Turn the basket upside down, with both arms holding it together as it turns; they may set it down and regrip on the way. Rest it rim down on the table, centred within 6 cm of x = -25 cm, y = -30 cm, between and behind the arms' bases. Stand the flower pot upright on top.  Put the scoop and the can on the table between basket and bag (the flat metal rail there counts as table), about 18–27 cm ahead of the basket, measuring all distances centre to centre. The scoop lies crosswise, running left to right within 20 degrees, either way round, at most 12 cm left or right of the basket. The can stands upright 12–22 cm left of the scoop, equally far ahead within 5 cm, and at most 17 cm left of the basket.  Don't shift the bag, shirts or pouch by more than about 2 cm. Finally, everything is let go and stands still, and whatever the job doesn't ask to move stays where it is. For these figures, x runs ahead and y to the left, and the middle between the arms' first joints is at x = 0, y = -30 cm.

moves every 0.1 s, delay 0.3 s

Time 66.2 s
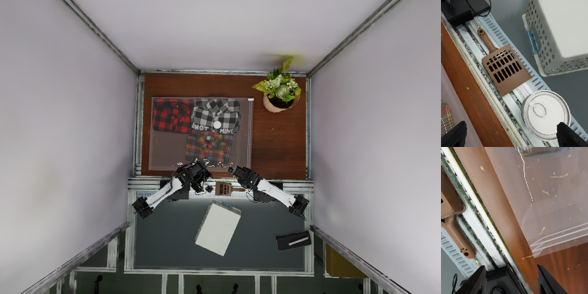C587 R539827222489599499541506591049 L485820209554574459441499420091

R524477524496511502500 L525474536494481494500
R525479524497510502500 L524475537494482494500
R525481525497510502500 L522476536495482494500
R526482525498510502500 L520476537495482493500
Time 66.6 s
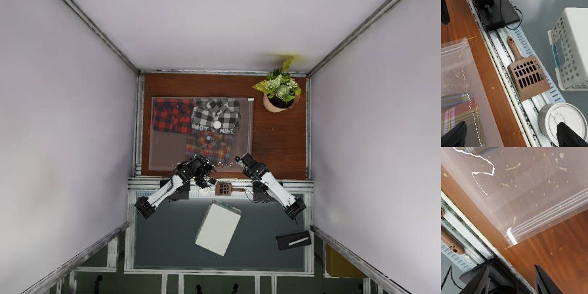C587 R547822233489599497557509582046 L492815218563570467456497410091

R518484516499506503500 L516479529496486494500
R519485515499505503500 L514479530497486494500
R523486517499507504500 L513479532497486494500
R528486523499510504500 L513478537497484494500
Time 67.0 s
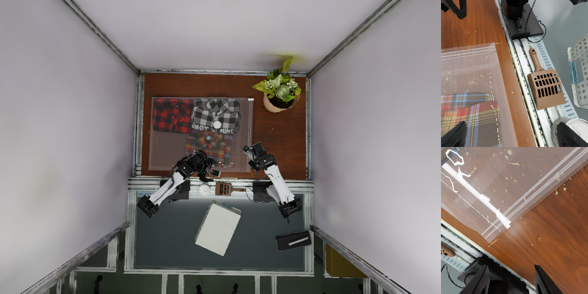C587 R556819244490599497571510570046 L496811228570567475472494404091

R521487517500507504500 L512480532498487495500
R521488514500505505500 L510481531498486495500
R524488514500506507500 L507483533499485495500
R531489518500509508500 L505483538499483495500
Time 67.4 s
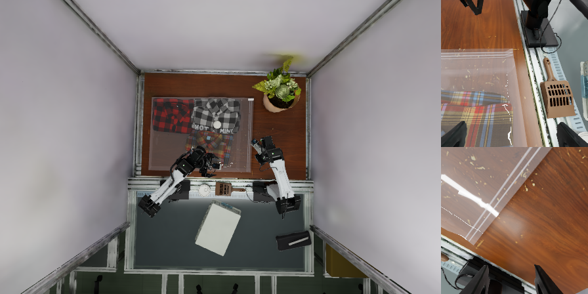C587 R565818252489599497579511560046 L499807236575564482485491402091

R523489513500506507500 L505484533500485496500
R521489511501505509500 L503486534501485497500
R523488511502505510500 L500487534502483497500
R530489514502508511500 L496488539502481498500
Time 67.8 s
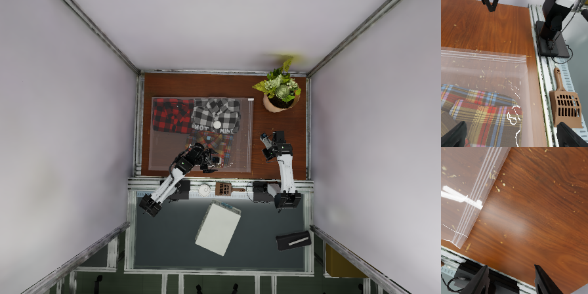C587 R576818258486599498586513549046 L499805243578561490497488401091

R523489510502506510500 L497489533503484498500
R521489510503505510500 L494492531503484499500
R523488511504506510500 L491494531504483499500
R529487515506507510500 L487495533504480499500
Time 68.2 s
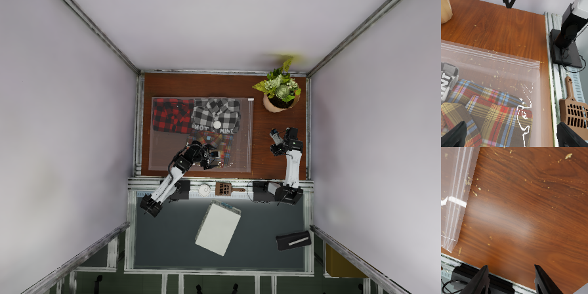C587 R587818263480598500590518538046 L499804250580560500510486401091

R523487511505506508500 L489496527504483500500
R521487512506505507500 L487497525504483500500
R523486515507506505500 L484499526504482501500
R529486520507508505500 L479502528504480501500
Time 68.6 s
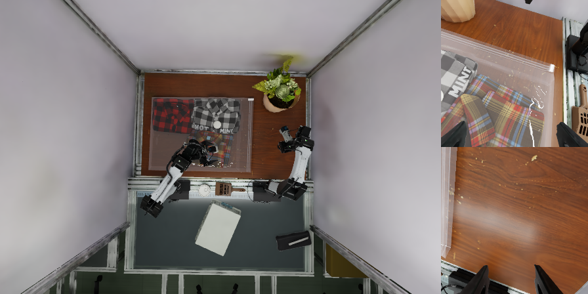C587 R596819267475597504593523530046 L496804256579560509521487403091

R524487516506507504500 L483500525504483501500
R522486520507507502500 L482499524505483501500
R522484524507508500500 L481499525505483501500
R527482531508510499500 L476501526505480501500
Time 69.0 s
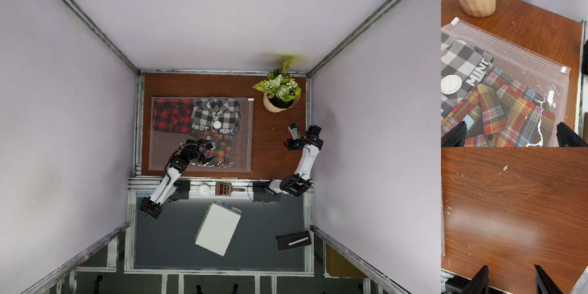C587 R608818272473596510595525520046 L491806262575562522537489408091

R522484525507509499500 L480500523505483501500
R519483527507511498500 L479500523505483501500
R517482530506511496500 L478499525506482501500
R520479539507513494500 L473500527506480501500
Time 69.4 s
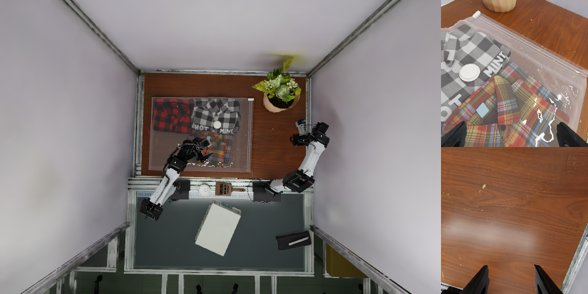C587 R615817278476596516596522515046 L486808266571563531547490412091

R517482531506511495500 L478498523506483501500
R512482532506511494500 L477497524506483500500
R509480534506511494500 L476496525506482500500
R509476543508512492500 L472498528506480500500
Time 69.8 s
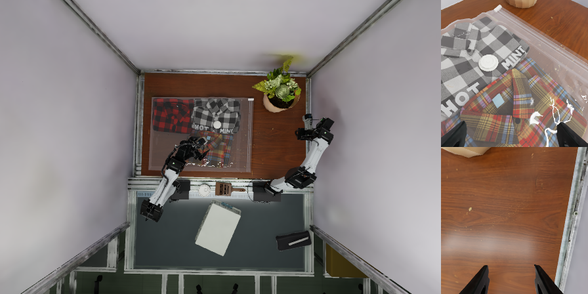C587 R623815289483596524598517504046 L479811270563565543561493421091

R508478535507510493500 L477496524505483500500
R504478534508511494500 L476495525506483499500
R503476535509513494500 L474494526506482499500
R501473542511514493500 L470496527505480499500
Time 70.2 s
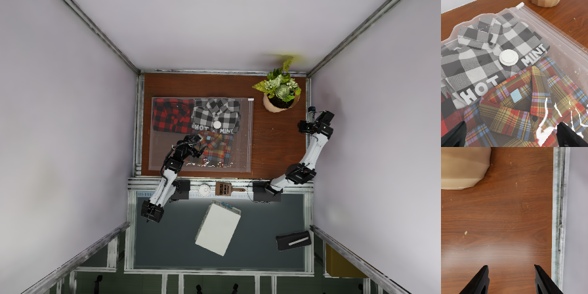C587 R626812300491595530599511495046 L472813275555565552571495430091

R500475535510511494500 L475495523505483499500
R498474535511511495500 L475495524505483499500
R497472535512512496500 L473497524505482499500
R494468541514513496500 L468498527505480499500
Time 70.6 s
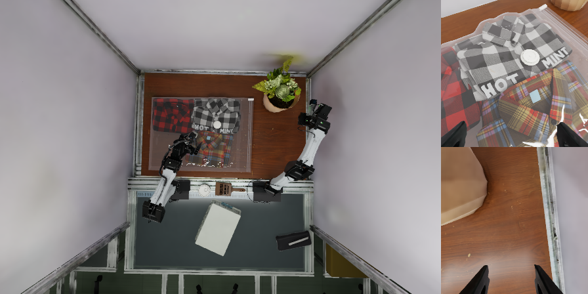C587 R626808311501593536599505485046 L465814280547565560580497440091

R494471534513510496500 L473498523505483499500
R491471534514511497500 L472498522505482500500
R492471532514511498500 L472497522505482500500
R492470534514511498500 L470497522505481499500
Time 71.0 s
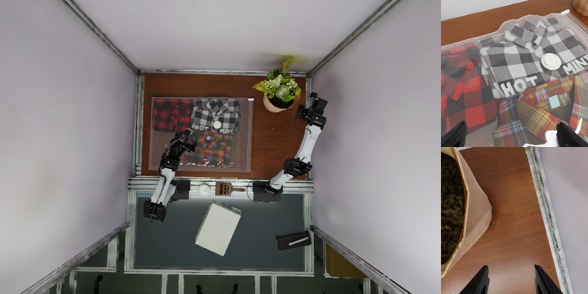C587 R623804321508590544597503476046 L458815284538564567588497452091

R491470532514510498500 L472497521505483499500
R493477523511507499500 L480495516505487499500
R496483515509506499500 L481495515506488500500
R500485512509505499500 L481495514506487500500
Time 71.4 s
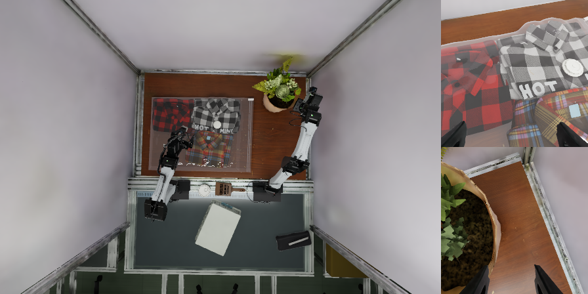C587 R620799330514585551594504467046 L452816288529563572593498464091

R500486512509504499500 L479496514505487500500
R500488510508504499500 L480496513505487500500
R498485509507503498500 L481495513505488500500
R497484509507502498500 L483495512505489500500
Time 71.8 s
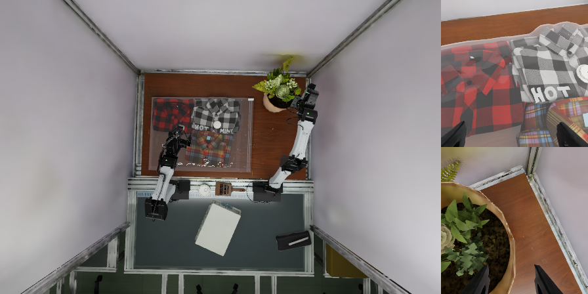C587 R617798334516582555593506464046 L448817290524562574595498470091

R497484509507502498500 L483495512505489500500
R498485508507502499500 L483495511505489500500
R499486506506502499500 L485495510504491499500
R500486504506501499500 L488495509504492499500
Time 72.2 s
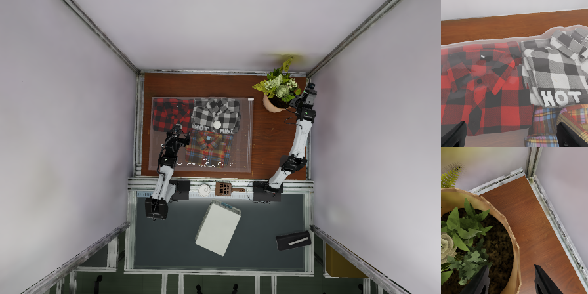C587 R616799337517581557592507461046 L444817292518561577598499478091

R500486503505501498500 L490495509504493500500
R500485503505501498500 L493494508504494500500
R500481503505501498500 L493494507504495500500
R500481502505500499500 L493494507504495500500
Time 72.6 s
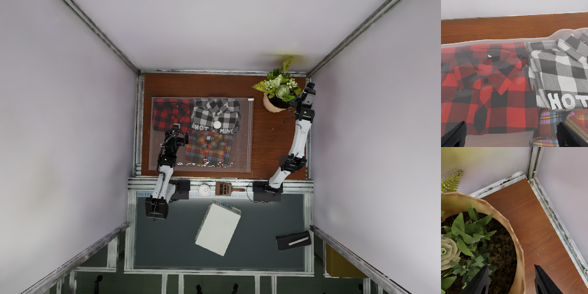C587 R616800338518580558591508460046 L442818293515561578598499482091

R500482501504500499500 L493494507504495500500
R500483501504500499500 L494495506503496500500
R501484500504500499500 L496497504502497500500
R500487500503500499500 L497498502
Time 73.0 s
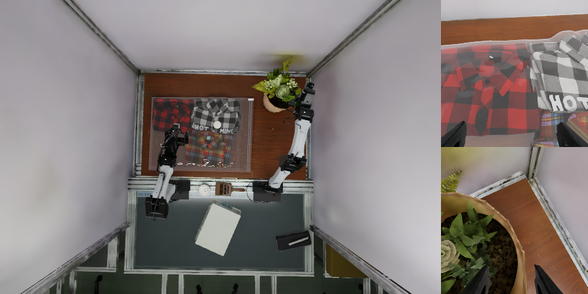C587 R616800338519579558591508460046 L441817293514560579599499483091

R500492500 L498499501
R500498500
R500503500
R500504500
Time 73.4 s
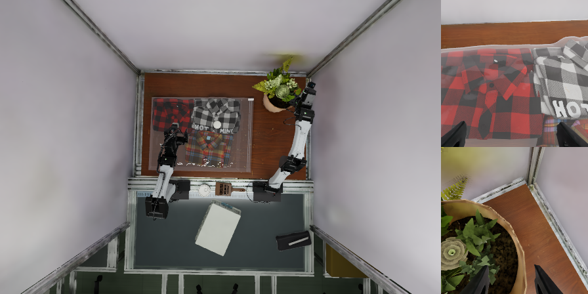C587 R616796339519577561591509460046 L440816295511558581599499486091

R500503500
R500503500
R500503500
R500503500
R500503500
R500503500
R500503500
R500503500
R500503499
R500503499
R500503500
R500503500
R504510501499498500500
R509518502499497500500
R509525502499497500500
R506527502499497501500
R505522502
R502511504502497501500
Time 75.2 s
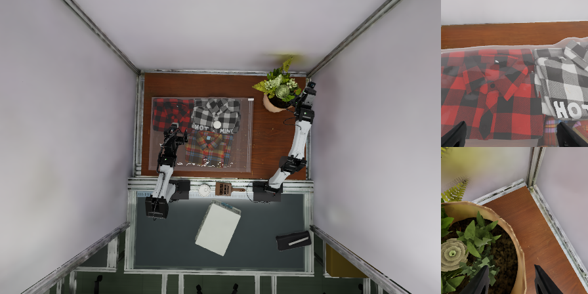C587 R616797339520577561592508461046 L440816295511558581599499487091

R501507504503498501500
R501506503503498500500
R501508502
R501506501
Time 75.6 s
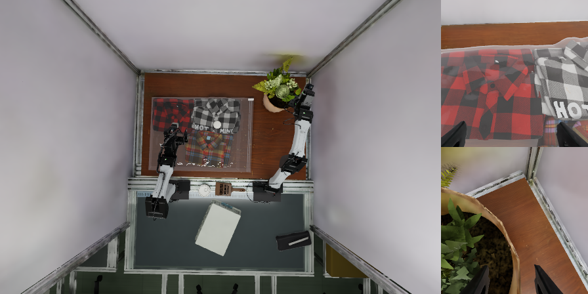C587 R617804339519578559592507461046 L440816295511558581599499487091

R501502502503498501500
R501501501503498501500
R501499500503498501500
R501497500
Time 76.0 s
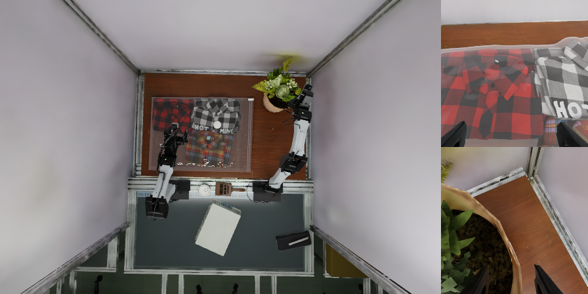C587 R617809339519578559592507461046 L440816295511558581599499487091

R501494500
R501492500
R501492499
R500493499
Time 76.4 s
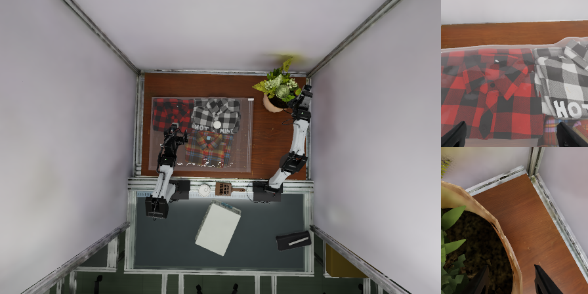C587 R617811339519578560592508462046 L440816295511558581599499487091

R500493499
R500495499
R499498500
hold
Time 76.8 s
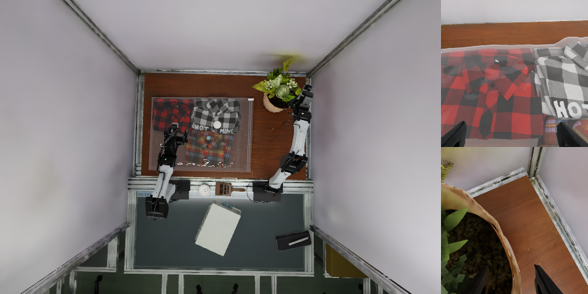C587 R618810339518577561592508462046 L440816295511558581599499487091

hold
R500502500
hold
hold
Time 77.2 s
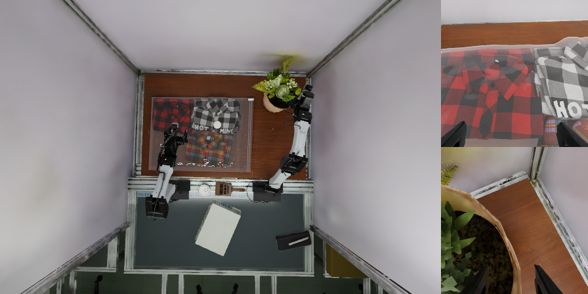C587 R618808339517576562593509463046 L440816295511558581599499487091

R501502499
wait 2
R500501500499501500460
R500501500499501500460
R500501500499501500474
R499501501500500501489
R499501500500501501489
R499501500500501500489
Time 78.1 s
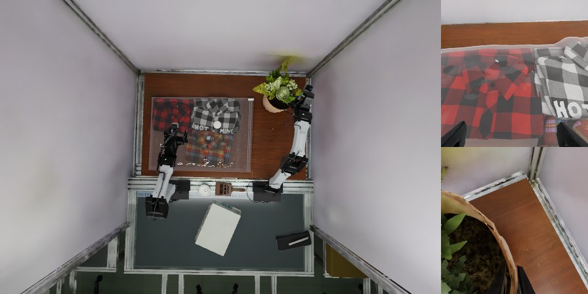C587 R618808339518577562593508463011 L440816295511558581599499487091

R497489503503501501490
R497477506507501502490
R496459506511501504490
R494442507514501505490
R490421502514500504490
R490422505516499504490
R493424512519500503490
R490412512521499502490
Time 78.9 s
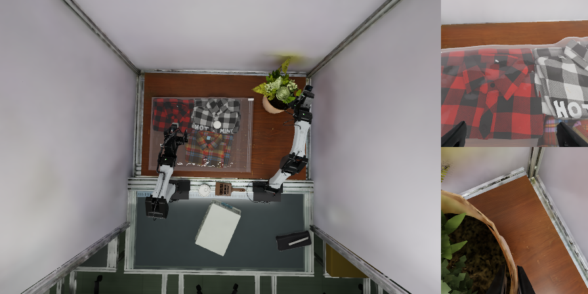C587 R618808337517579559592508463011 L440816295511558581599499487091

R490417511521499502490
R491421514521499502490
R479429511521496502490
R467431503519492503490
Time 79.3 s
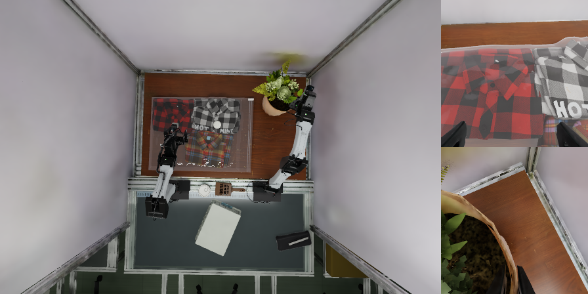C587 R617803335516581556592508462011 L440816295511558581599499487091

R468433504520493503490
R474431506521494502490
R484431509522496502490
R478427506523494502490
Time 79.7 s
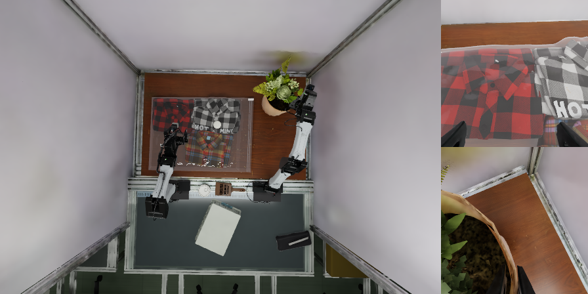C587 R614798333515582556593508464011 L440816295511558581599499487091

R479429507523494502490
R482429507523495502490
R483431508523495503490
R473430504522492503490
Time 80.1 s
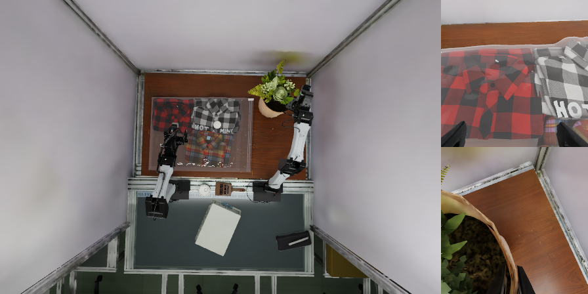C587 R609796332513582556594508466011 L440816295511558581599499487091

R474433504521492503490
R463430498521489504490
R468432501521491504490
R462431497521489505490
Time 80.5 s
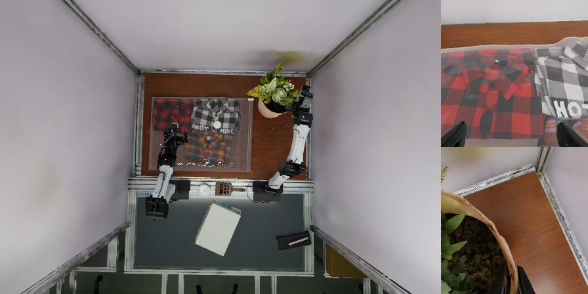C587 R607793331513581557595508468011 L440816295511558581599499487091

R469434501521491505490
R475438503521492505490
R469437499520490505490
R461436493520488505490
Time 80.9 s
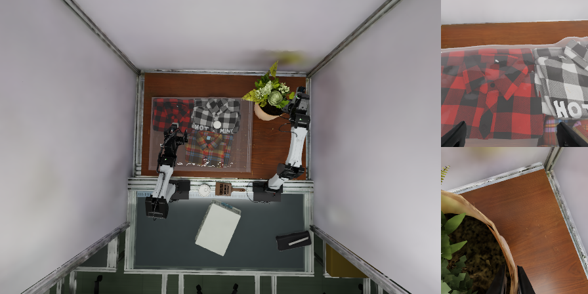C587 R600790327509581557596508474011 L440816295511558580599499487091

R463437495520489505490
R457434491520488506490
R465437496520490506490
R463438492520489507490
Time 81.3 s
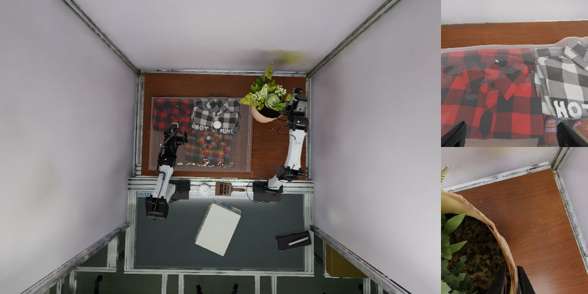C587 R595787324506581558598508480011 L440816295511558580599499487091

R458439488519487507490
R452439483518485507490
R459441489518487507490
R468445495518490508490
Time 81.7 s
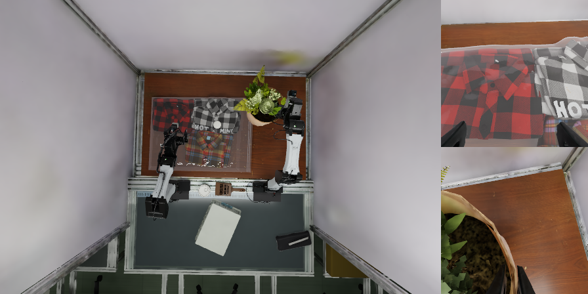C587 R587783320501581559599508487011 L440816295511558580599499487091

R468447492518489509490
R463447487518488508490
R456444480517485508490
R458443484518486509490
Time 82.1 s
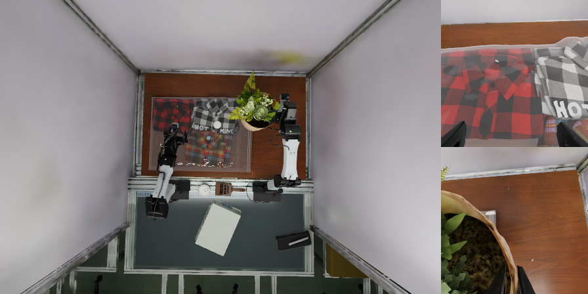C587 R578779315495581559600509497011 L440816295511558580599499487091

R456443482517486510490
R457446481517486510490
R454448477515485510490
R460452481515487510490
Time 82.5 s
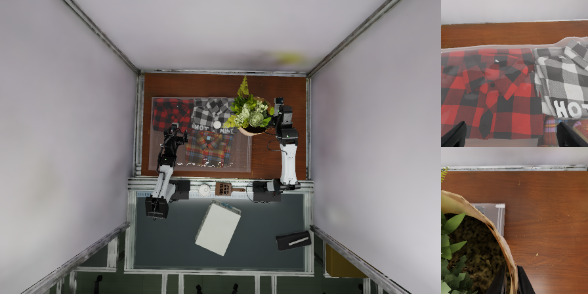C587 R570776309489581558599509506011 L440816295511558580599499487091

R459453479514486511490
R459454477514485511490
R455453474514484511490
R460455478513486511490
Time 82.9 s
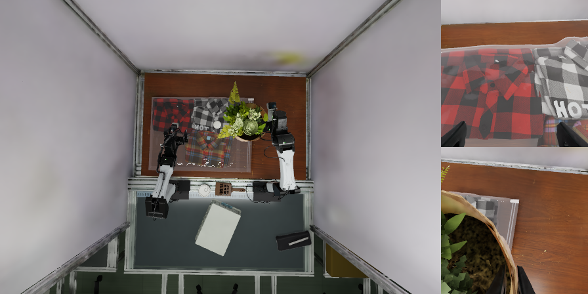C587 R562773303484580557598509516011 L440816295511558580599499487091

R460456476513485512490
R460458474512485513490
R456457470512483513490
R461459475512486513490
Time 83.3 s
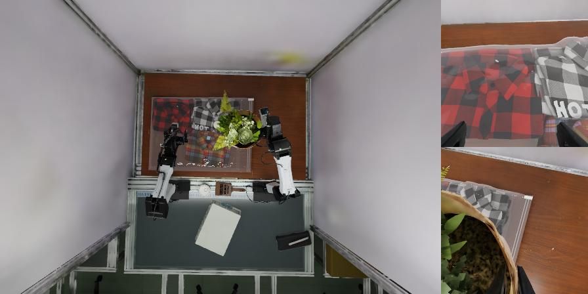C587 R552770294476580555595509529011 L440816295511558580599499487091

R461460473511485513490
R461462471510485514490
R458462468510483513490
R463463473510485514490
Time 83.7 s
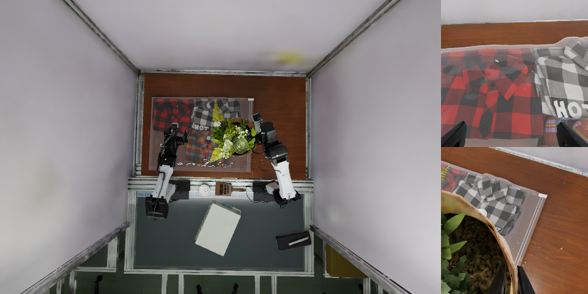C587 R544768286470580552591509540011 L440816295511558580599499487091

R464464470509485514490
R464464468509485514490
R461465464508483514490
R466466470508486514490
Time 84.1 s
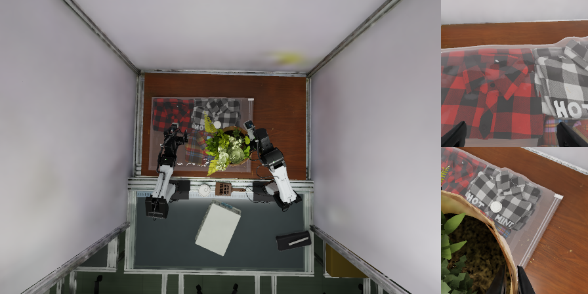C587 R536766278463580547585509551011 L440816295511558580599499487091

R469467469507486515490
R468468466506486515490
R464467461506484515490
R468467467506486515490
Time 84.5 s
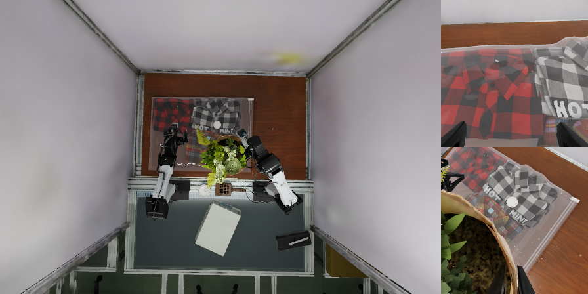C587 R528765270457580543578509561011 L440816295511558580599499487091

R471468466505486515490
R472469464504486515490
R469470459504484515490
R472470465504486516490
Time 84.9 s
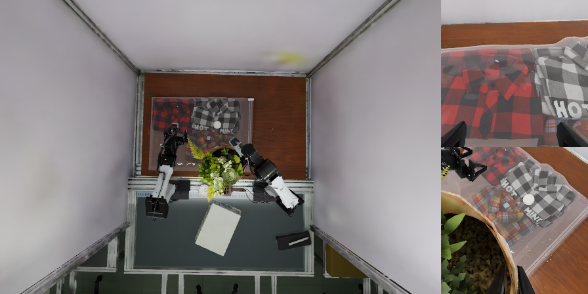C587 R521764259451580536569510572011 L440816295511558580599499487091

R475471464503487516490
R475471462502486516490
R472470456502485516490
R474470463501487516490
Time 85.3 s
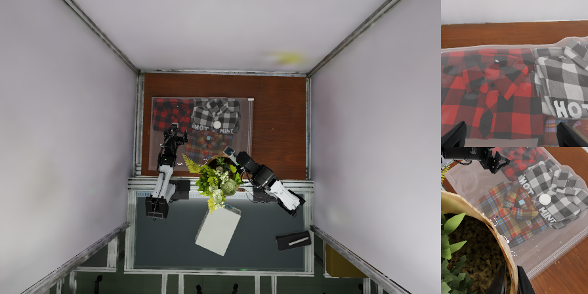C587 R516764249447580529559510580011 L440816295511558580599499487091

R477471463500488516490
R477472462500488516490
R475472456499486516490
R477471463499488516490
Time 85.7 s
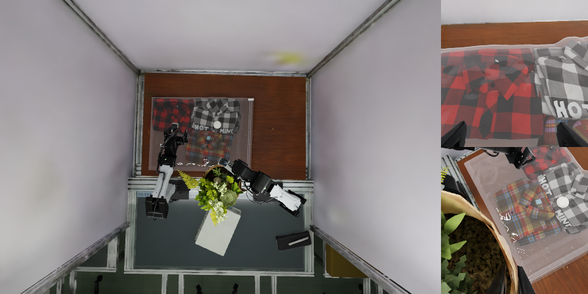C587 R510764237443580521545510589012 L440816295511558580599499487091

R477471463498488517490
R476472461497488517490
R474473455497486517490
R476472462496488517490
